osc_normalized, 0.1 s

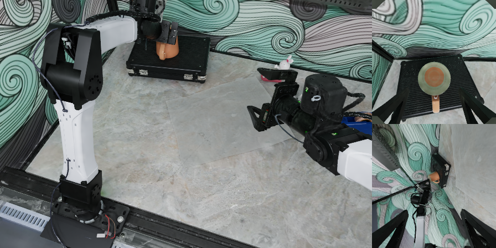R 345 -39 231, 67 67 -31, -42 0 -91, 96. L 581 309 175, 80 1 -60, 1 -100 0, 95. Camera -133 -1 703, 56 18 -81, 30 -95 0

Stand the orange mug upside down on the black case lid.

[0.000, 0.000, 0.000, 0.000, 0.000, 0.000, -1.00, -0.029, 0.000, 0.062, 0.000, -0.005, 0.000, -1.00]
